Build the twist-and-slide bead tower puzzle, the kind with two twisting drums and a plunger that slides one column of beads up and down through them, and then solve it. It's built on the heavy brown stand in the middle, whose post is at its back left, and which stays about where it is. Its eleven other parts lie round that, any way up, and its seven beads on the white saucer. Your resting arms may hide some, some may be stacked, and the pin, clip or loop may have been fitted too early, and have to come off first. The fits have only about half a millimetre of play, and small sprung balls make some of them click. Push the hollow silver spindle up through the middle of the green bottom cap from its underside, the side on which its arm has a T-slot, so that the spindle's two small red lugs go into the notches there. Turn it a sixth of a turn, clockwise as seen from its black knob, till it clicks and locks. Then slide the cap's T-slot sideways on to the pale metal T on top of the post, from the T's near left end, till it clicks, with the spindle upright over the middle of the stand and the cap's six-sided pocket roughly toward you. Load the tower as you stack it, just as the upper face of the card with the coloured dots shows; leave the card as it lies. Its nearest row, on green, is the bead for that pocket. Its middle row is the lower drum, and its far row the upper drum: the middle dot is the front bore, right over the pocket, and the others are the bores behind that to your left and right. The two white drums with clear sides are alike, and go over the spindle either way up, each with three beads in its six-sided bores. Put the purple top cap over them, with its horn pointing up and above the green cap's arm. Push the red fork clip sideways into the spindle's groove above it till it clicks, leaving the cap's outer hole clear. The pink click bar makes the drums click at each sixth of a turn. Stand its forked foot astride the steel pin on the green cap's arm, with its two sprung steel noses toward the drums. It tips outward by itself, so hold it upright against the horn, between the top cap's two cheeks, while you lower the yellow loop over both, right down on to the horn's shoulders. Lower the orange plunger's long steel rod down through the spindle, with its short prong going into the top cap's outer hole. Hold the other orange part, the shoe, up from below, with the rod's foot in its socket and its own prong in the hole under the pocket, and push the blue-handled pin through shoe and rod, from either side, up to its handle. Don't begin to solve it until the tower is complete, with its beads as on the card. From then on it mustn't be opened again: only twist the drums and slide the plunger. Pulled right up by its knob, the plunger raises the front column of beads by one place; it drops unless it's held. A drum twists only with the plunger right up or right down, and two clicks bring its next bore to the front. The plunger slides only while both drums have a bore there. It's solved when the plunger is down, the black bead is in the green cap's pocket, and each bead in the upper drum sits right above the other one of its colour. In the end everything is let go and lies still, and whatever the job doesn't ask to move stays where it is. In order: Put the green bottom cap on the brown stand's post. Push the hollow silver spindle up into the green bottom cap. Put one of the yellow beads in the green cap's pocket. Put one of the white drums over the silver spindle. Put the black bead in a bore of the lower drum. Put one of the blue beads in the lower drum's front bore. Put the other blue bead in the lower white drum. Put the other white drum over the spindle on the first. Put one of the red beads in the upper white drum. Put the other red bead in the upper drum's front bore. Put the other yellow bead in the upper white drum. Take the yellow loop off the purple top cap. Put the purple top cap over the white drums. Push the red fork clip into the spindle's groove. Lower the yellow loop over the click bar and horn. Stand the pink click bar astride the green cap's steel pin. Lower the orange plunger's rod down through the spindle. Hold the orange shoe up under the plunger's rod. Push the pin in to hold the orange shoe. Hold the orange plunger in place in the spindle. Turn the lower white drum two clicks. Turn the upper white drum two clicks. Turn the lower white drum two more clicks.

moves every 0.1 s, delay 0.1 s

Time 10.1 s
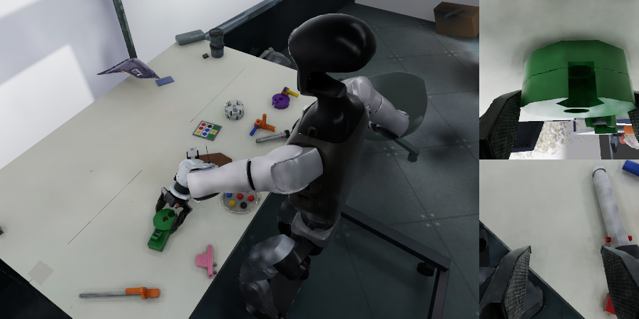C550 R545695435418556486483500599045e602648406 L449703360453577457567500426068e482637351

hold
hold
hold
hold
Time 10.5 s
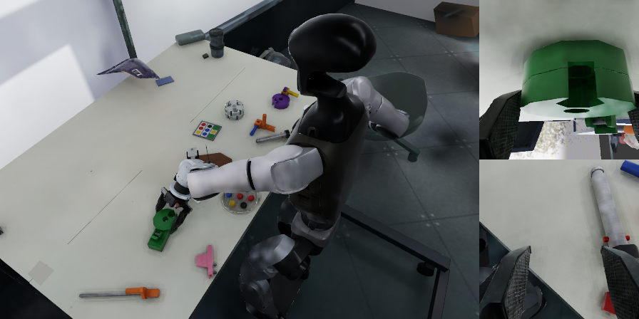C550 R545695435418556487484500599045e602648406 L449703360453577457567500426068e482637351

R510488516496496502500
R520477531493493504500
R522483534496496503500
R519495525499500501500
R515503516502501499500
